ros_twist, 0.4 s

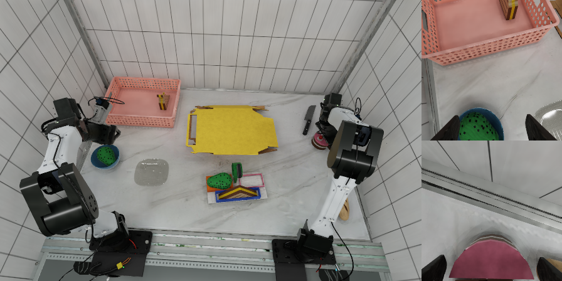R 448 -492 44, 18 -49 -85, -95 -31 -2, 90. L 347 395 161, 62 -16 -77, -25 -97 -1, 74. Camera -145 0 856, 56 3 -83, 5 -100 1

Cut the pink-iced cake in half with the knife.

right_twist: {linear: {x: -0.001, y: -0.001, z: 0.000}, angular: {x: -0.01, y: 0.00, z: -0.01}}
right_gripper: {position: 0.090}
left_twist: {linear: {x: 0.000, y: 0.000, z: 0.000}, angular: {x: 0.00, y: 0.00, z: 0.00}}
left_gripper: {position: 0.074}
